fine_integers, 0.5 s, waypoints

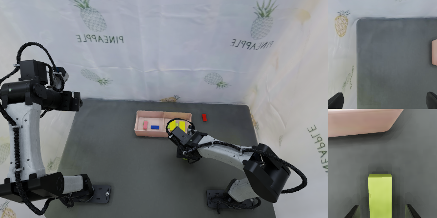R 193 -127 37, 25 -3 -97, -11 -99 0, 50. L 275 354 307, 46 -1 -89, -1 -100 1, 93. Camera -117 -14 926, 52 1 -85, 4 -100 2
19321,-12677,3716,30976,-1636,3952,5022,27482,35351,30678,30396,-118,7460,9323

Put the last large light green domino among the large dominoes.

19514,-12470,1516,31032,-1582,3909,5110,27463,35409,30624,30449,-204,7310,9400
